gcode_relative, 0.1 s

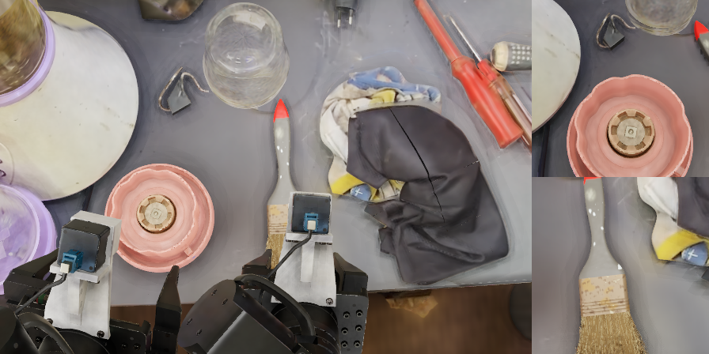R 249 -33 107, 61 -12 -78, -21 -98 -1, 58. L 266 127 142, 70 -28 -65, -36 -93 1, 94. Camera 193 9 824, 19 -3 -98, -14 -99 0

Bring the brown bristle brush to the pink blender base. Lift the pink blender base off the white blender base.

T1 G91 G1 X0.6 Y0.3 Z0.0 A0.0 B0.0 C0.0 S58.7
T2 G91 G1 X0.0 Y0.4 Z0.2 A-0.1 B-0.1 C0.1 S94.6
